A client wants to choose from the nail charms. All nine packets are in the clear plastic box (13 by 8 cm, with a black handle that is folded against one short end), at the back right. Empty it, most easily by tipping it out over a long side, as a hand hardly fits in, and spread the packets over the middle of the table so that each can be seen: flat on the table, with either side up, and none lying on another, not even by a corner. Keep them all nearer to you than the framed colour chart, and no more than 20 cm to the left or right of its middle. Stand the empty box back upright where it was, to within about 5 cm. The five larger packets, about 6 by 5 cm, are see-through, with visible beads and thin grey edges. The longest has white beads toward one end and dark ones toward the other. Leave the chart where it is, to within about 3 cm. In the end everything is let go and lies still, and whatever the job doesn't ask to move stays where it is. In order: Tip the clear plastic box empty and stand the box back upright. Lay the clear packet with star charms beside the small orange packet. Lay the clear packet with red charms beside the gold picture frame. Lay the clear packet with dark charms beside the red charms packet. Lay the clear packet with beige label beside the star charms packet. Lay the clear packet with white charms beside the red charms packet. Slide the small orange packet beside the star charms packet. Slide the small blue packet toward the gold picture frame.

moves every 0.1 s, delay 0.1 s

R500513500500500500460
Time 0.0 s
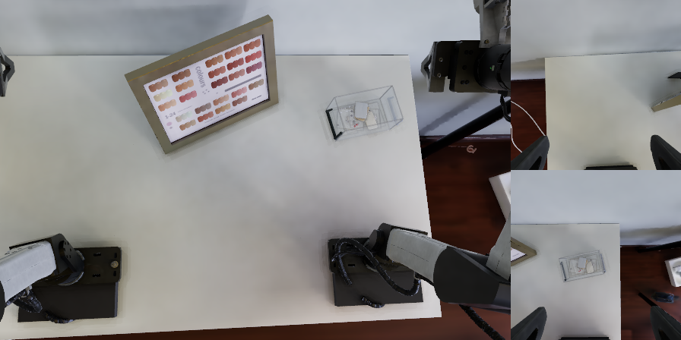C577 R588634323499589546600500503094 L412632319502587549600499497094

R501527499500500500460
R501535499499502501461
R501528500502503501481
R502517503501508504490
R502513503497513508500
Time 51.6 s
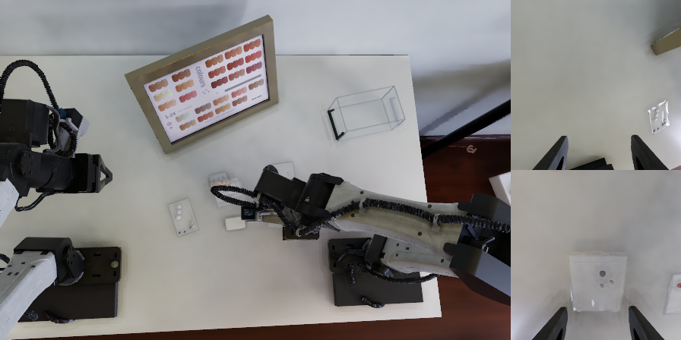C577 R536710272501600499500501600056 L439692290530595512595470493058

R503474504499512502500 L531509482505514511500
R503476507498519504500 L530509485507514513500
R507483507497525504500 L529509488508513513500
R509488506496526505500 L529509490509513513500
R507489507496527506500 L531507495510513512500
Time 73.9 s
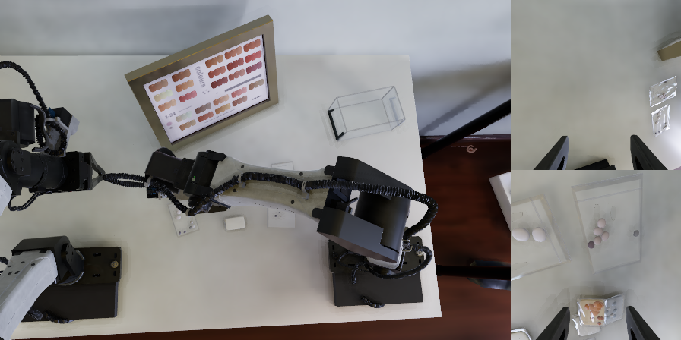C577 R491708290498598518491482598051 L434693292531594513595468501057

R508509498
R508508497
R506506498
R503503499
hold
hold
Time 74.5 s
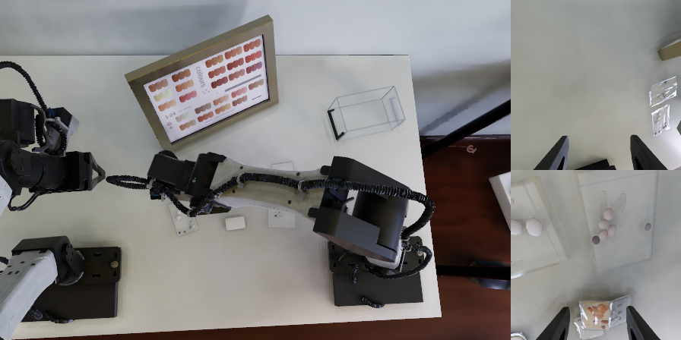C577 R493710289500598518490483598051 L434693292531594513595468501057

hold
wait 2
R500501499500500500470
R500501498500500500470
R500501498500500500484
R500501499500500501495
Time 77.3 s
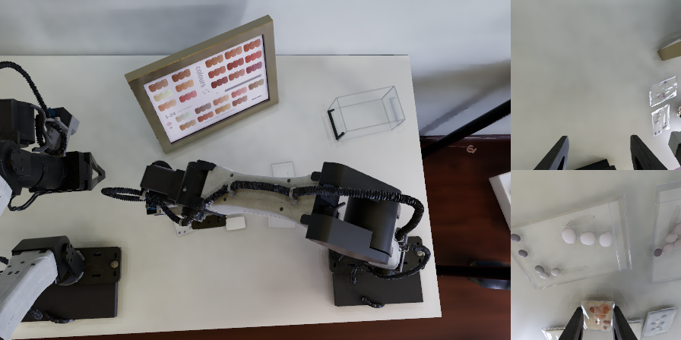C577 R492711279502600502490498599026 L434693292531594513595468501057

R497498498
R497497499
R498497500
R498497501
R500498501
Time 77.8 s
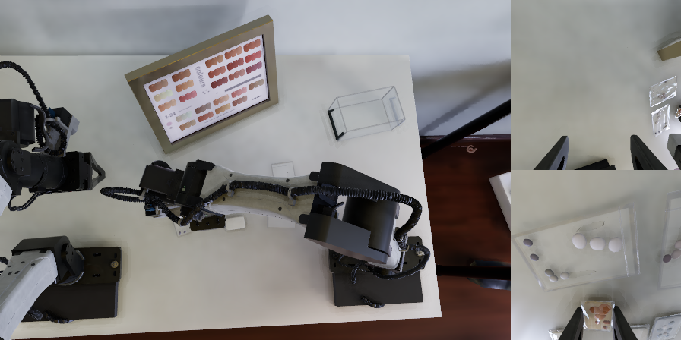C577 R491711277501600499490501599026 L434693292531594513595468501057

R501498501
R502499500
R502499500
R502499500
R502499500
R502500500
R502500500
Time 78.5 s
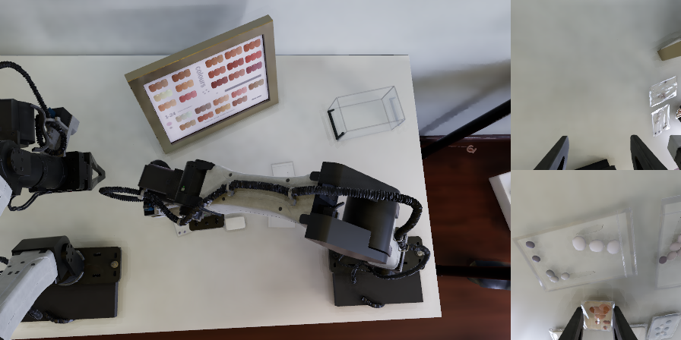C577 R491710277501600499490501599026 L434693292531594513595468501057

hold
hold
hold
R500500501501500500518
R500500501501500500518
R500500501501500500511
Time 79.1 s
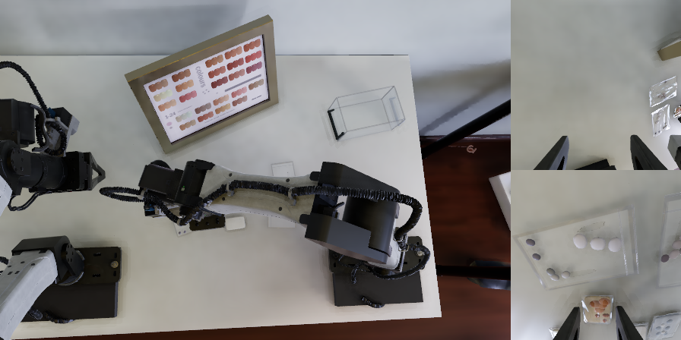C577 R491710277502600499490502599032 L434693292531594513595468501057

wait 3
R500488501499500502500
R500477500497500504500
R502471508495500506500
R502467515494500509500
R503471524493499511500
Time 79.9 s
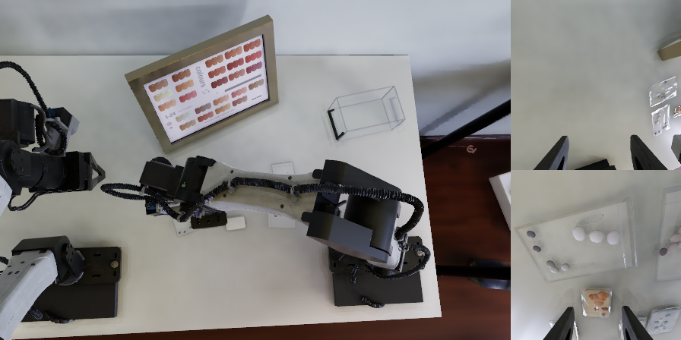C577 R492709279502600496490504599043 L434693292531594513595468501057

R504477527492498512500
R505484528491497512500
R504487525492496512500
R499488516494496510500
R495494509495495509500
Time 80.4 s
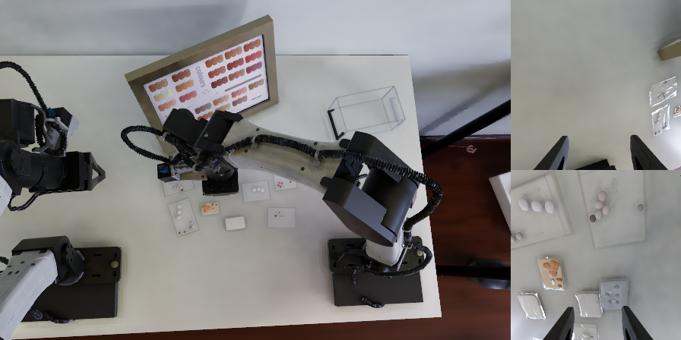C577 R496705292494599488492512599043 L434693292531594513595468501057

R493500504496496509500
R494505503496497508500
R495509505497499507500
R495509503498499506500
R496509499498499504500
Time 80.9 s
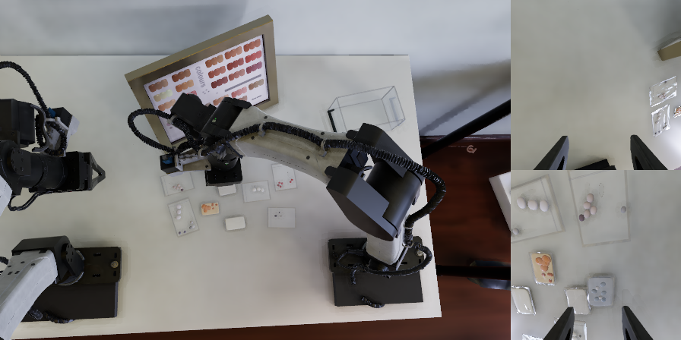C577 R496705295489598485488514598043 L434693292531594513595468501057

R497509497497499503500
R498509497497500503500
R498508497497500503500
R498511497497500503500
R498512498498500502500
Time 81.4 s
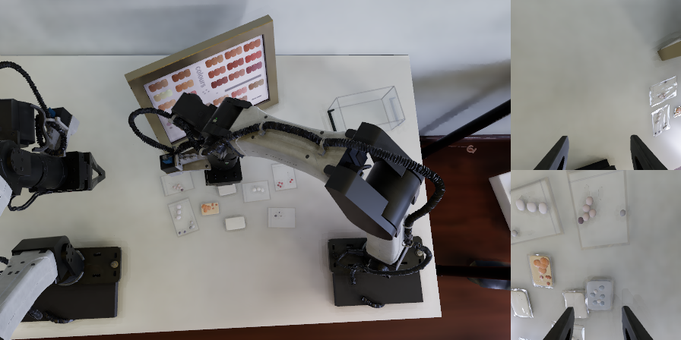C577 R496706295488598484487514598043 L434693292531594513595468501057

R498512499
R498511500
R498510500
R498508500
R498505500
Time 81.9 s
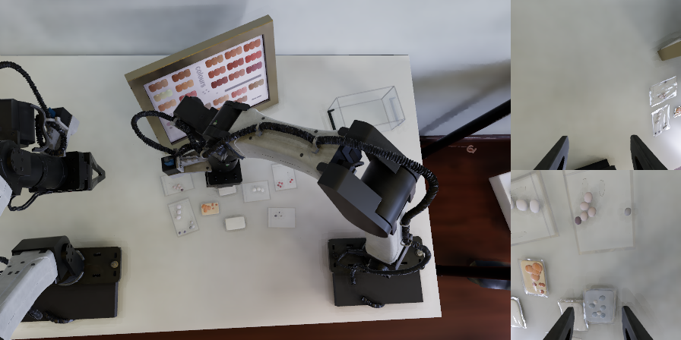C577 R495709294487598483486515598043 L434693292531594513595468501057

R499503500
R499502499
R500502499
R500502499
R500502499
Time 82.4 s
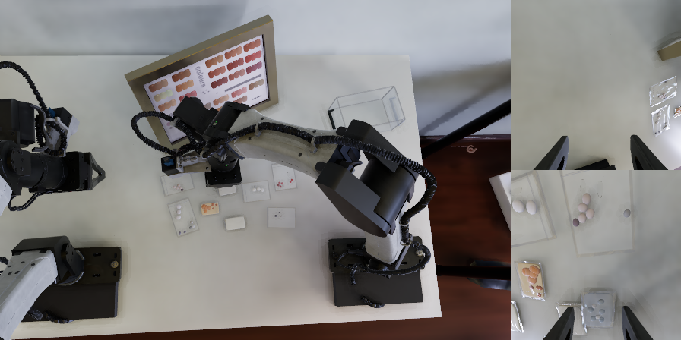C577 R495710294487598483486515598043 L434693292531594513595468501057

hold
hold
hold
R500502500500500500478
R500502501500500500478
R500501502500500500488
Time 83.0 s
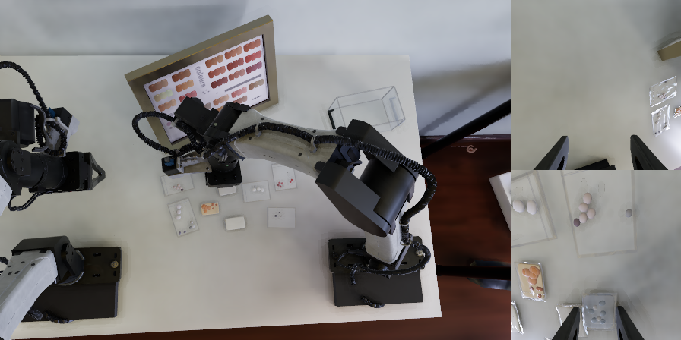C577 R495710294486597483486516598031 L434693292531594513595468501057

R500501501500500500493
R501489501500500500493
R503476502501501499493
R514476506504503500490
R525476509507504500490
R522477509508504501490
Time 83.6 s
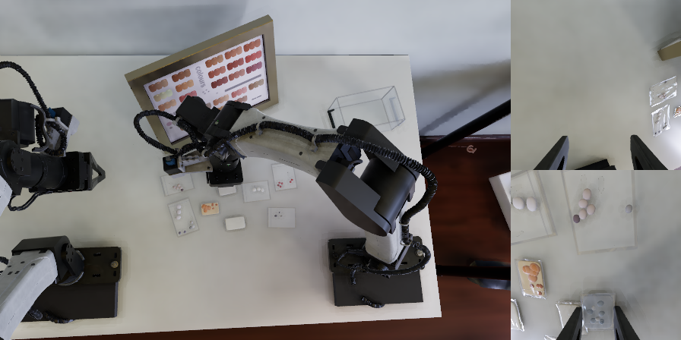C577 R497710294487597482488517598028 L434693292531594513595468501057

R523480511510503501490
R518485513511503502504
R520488514512503501500
R514486516512502502490
R507488516511501503490
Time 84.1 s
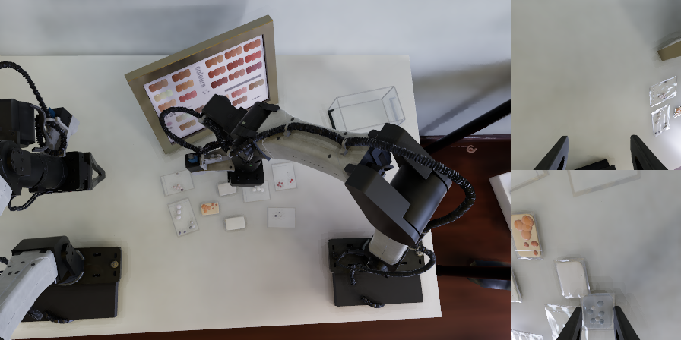C577 R507709295487598485493514599029 L434693292531594513595468501057

R503491515511501503490
R502494513510501502490
R502494512510501502490
R502495512509501502490
R504497512509502501490
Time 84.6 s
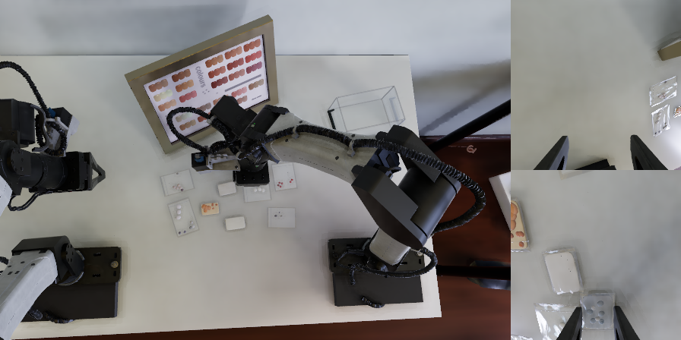C577 R509710296485598489493510599028 L434693292531594513595468501057

R505499512508502500490
R504499511508502500490
R504499511507502499490
R504498511507502499490
R504498511507502498490
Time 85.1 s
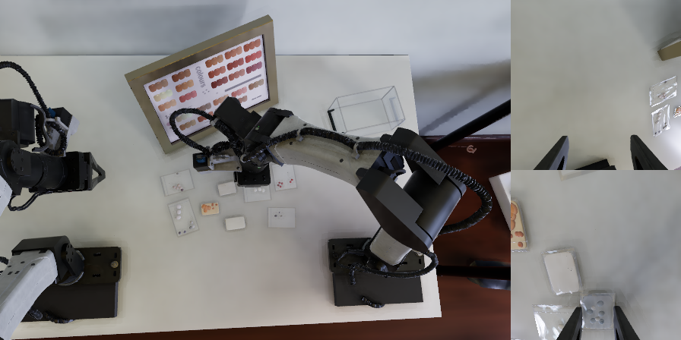C577 R509710296483598491493508599028 L434693292531594513595468501057

R504498511507502498490
R504498511507502498490
R504498511507502498490
R504498511507502498490
R503490508507502498490
R501482505507502498490
R503483509507502498490
R504484514507502499490
R504484515507502499490
R503487513507501499490
R502490512507501499490
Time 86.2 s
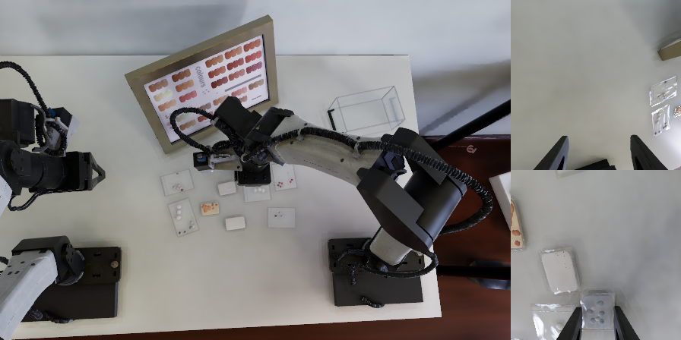C577 R509710297483598492494507600028 L434693292531594513595468501057

R501490511506501500490
R500493510506501500490
R500496509506501500490
R500497508505501500490
R501497508505501499490
R501496508505501499490
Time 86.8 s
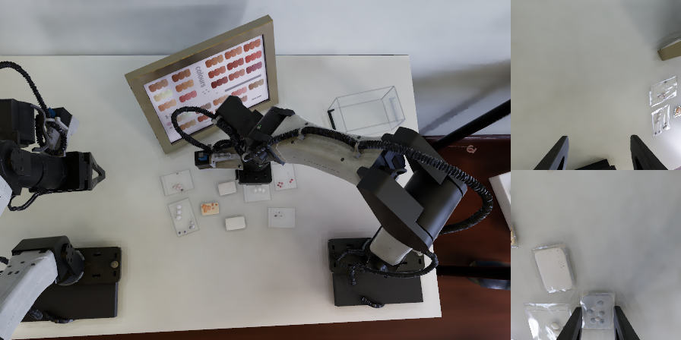C577 R510711298484598493494506600028 L434693292531594513595468501057

R501496508505501499490
R501496508505501499490
R501496508505501499490
R501496506504500499490
R500496505503500500490
R499496503
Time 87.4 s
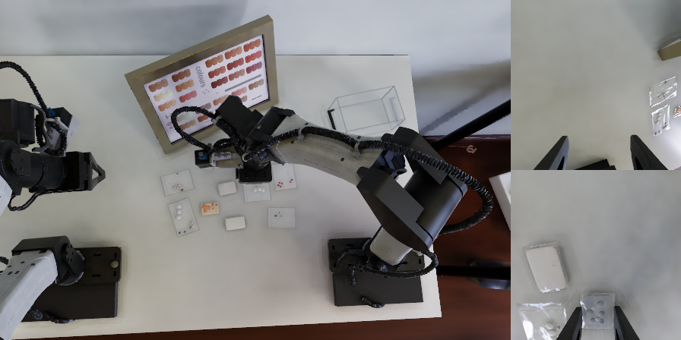C577 R510711299485599496495504600028 L434693292531594513595468501057

R498496502
R498496502
R498496501
R498496501
R498496501
R498496501
R498496501
R499497501
